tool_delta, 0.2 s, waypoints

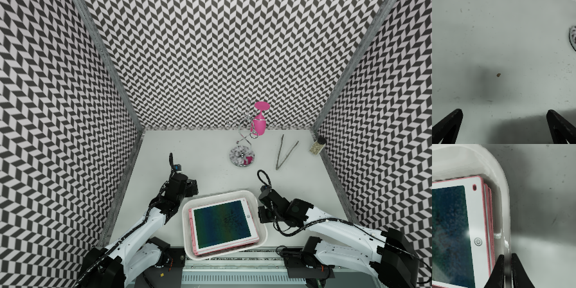R 194 836 270, -26 92 29, 96 22 17, 8. L -153 792 396, 6 68 73, 99 -14 6, 92. Camera 910, -1 78 63, 100 1 0

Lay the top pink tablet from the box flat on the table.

R508511505493504515492 L478512479503481497500
